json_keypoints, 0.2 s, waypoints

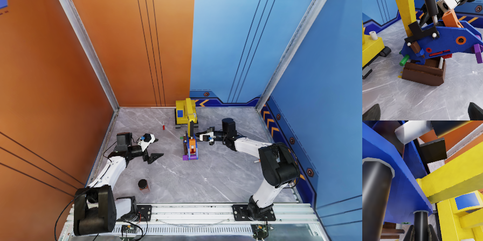R 376 -49 151, 29 90 -31, 73 0 68, 14. L 278 175 178, 36 -89 -29, -93 -38 0, 95. Camera -128 55 874, 65 0 -76, 0 -100 0
{"right": {"points": [341.0, -157.1, 188.5, 363.3, -48.5, 139.4, 388.5, -48.6, 162.7]}, "left": {"points": [234.6, 280.8, 212.8, 224.3, 152.9, 177.5, 331.2, 196.2, 177.5]}}

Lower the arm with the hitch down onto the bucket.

{"right": {"points": [329.6, -166.5, 149.2, 354.9, -61.0, 96.8, 371.0, -60.9, 108.7]}, "left": {"points": [234.6, 280.8, 212.6, 224.1, 152.9, 177.5, 330.9, 195.9, 177.5]}}
